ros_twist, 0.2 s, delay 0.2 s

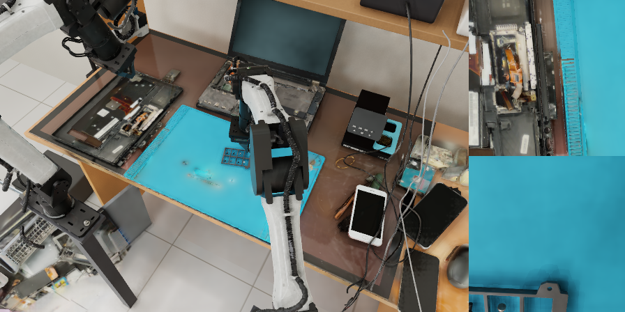R 383 -3 35, 2 2 -100, 40 -92 -1, 3. L 288 278 244, 36 0 -93, -3 -100 -2, 17. Camera -178 -288 809, 53 31 -79, 51 -86 0

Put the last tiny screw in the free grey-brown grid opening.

right_twist: {linear: {x: -0.002, y: 0.000, z: -0.004}, angular: {x: 0.00, y: 0.00, z: 0.00}}
right_gripper: {position: 0.000}
left_twist: {linear: {x: 0.000, y: 0.000, z: 0.000}, angular: {x: 0.00, y: 0.00, z: 0.00}}
left_gripper: {position: 0.018}
